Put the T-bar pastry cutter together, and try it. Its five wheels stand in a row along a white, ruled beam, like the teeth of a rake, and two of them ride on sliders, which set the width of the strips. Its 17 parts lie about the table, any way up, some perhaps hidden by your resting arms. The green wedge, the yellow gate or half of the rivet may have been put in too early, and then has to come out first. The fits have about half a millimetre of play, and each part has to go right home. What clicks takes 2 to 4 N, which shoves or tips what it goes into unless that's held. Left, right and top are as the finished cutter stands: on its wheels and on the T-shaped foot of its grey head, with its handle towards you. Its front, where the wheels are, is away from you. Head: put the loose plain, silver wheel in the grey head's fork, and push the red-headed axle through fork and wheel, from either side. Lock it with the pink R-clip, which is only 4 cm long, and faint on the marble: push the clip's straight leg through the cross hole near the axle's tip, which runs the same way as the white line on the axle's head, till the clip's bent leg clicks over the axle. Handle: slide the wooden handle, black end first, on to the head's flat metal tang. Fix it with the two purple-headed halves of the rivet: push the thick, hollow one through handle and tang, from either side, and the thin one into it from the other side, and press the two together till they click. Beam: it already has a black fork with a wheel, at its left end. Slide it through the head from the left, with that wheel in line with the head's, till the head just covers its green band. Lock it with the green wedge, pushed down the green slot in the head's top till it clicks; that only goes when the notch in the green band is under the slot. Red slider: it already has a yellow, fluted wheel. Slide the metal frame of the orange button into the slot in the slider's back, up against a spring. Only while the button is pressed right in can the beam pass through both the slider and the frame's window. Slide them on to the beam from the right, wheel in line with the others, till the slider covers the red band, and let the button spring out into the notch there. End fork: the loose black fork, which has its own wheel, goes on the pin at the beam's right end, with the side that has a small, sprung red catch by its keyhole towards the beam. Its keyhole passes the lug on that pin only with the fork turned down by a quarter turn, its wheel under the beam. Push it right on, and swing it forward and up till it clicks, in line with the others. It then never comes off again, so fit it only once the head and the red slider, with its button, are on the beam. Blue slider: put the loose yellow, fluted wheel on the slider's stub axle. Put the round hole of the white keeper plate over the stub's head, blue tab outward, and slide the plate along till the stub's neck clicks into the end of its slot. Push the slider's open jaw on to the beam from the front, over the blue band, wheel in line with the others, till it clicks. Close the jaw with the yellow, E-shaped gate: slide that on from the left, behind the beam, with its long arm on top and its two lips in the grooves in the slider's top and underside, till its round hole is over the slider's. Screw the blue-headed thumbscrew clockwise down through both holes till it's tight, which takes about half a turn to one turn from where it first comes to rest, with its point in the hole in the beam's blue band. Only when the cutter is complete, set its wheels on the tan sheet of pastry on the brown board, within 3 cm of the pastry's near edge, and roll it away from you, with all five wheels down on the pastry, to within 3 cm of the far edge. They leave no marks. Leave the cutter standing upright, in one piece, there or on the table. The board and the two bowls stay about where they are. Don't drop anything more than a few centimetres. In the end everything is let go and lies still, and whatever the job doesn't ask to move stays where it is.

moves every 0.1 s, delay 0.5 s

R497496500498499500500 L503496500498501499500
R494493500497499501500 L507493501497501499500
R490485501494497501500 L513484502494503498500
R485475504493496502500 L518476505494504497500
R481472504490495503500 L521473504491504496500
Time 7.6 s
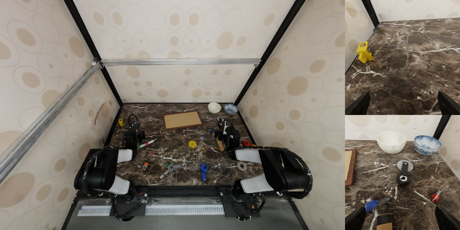C551 R597680360517543589599491486095 L432683358477546586597514518095

R479476501487495503500 L522478500488504496500
R478483496483495503500 L524483496484505495500
R478485493481495503500 L524485494482505495500
R477483492480494504500 L526482493481505495500
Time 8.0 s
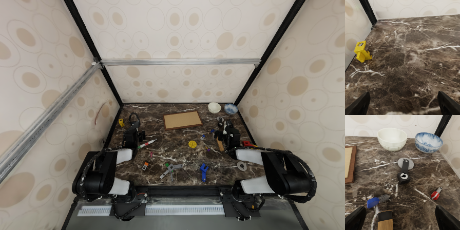C551 R595677361515547587599490488095 L434679359480549585598514515095

R477479492480494504500 L528479493481506495500
R475477491480494504500 L529477492481506495500
R474479490479494504500 L529478491480506495500
R473483488476493504500 L529482490478506495500
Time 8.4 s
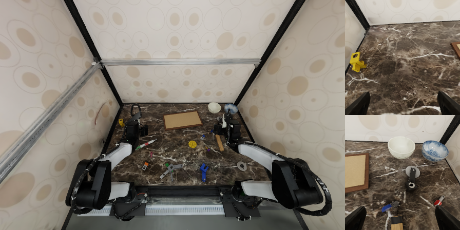C551 R589667364509555583599492494095 L442669361487557581599511508095

R474486487475493503500 L530484488476506495500
R477489486477494503500 L525488487478505496500
R481492484479495502500 L521491486480504497500
R489501483484497501500 L511501484485502498500
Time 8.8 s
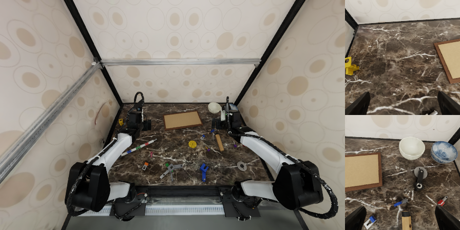C551 R581655366502565576600495502095 L451657364495567574600507500095

R494506485488498501500 L505506486488501499500
R498508487492499500500 L502508488492500499500
R498504492495500501500 L502504493495500500500
R498502495497500501500 L502501497
